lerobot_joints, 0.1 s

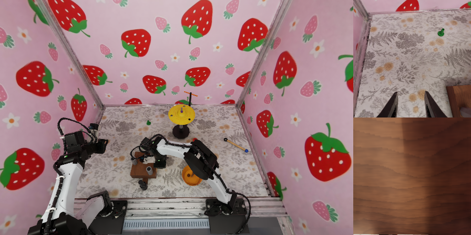R joints 58 124 93 -58 0 -31, 224 39 32, 1 0 -100, 100 -4 1, 40. L joints 17 55 46 -35 16 16, 288 345 204, 74 -7 -66, -9 -100 0, 37. Camera -126 -56 898, 64 0 -77, -1 -100 -1
{"right_j1.pos": 57.6, "right_j2.pos": 124.5, "right_j3.pos": 93.0, "right_j4.pos": -58.2, "right_j5.pos": 0.4, "right_j6.pos": -30.9, "right_grip.pos": 42, "left_j1.pos": 17.5, "left_j2.pos": 55.0, "left_j3.pos": 45.8, "left_j4.pos": -34.9, "left_j5.pos": 16.5, "left_j6.pos": 15.8, "left_grip.pos": 39}

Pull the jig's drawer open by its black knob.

{"right_j1.pos": 57.7, "right_j2.pos": 124.8, "right_j3.pos": 93.6, "right_j4.pos": -58.8, "right_j5.pos": 0.6, "right_j6.pos": -30.8, "right_grip.pos": 36, "left_j1.pos": 17.5, "left_j2.pos": 55.0, "left_j3.pos": 45.8, "left_j4.pos": -34.9, "left_j5.pos": 16.5, "left_j6.pos": 15.8, "left_grip.pos": 40}
